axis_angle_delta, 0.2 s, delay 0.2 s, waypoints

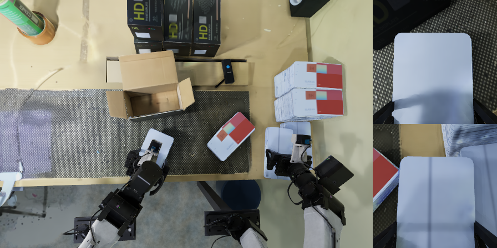R 259 -388 83, 50 -2 -87, -10 -99 -4, 90. L 252 64 63, 49 -21 -85, -41 -91 -1, 90. Camera 302 10 769, 9 -9 -99, -1 -100 9

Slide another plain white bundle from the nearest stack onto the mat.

right position: 1.1 4.3 1.7; rotation: -0.55 -0.61 -0.56 6.4; gripper: 4.9
left position: -0.5 6.4 1.3; rotation: -0.72 -0.69 0.05 2.3; gripper: 4.9
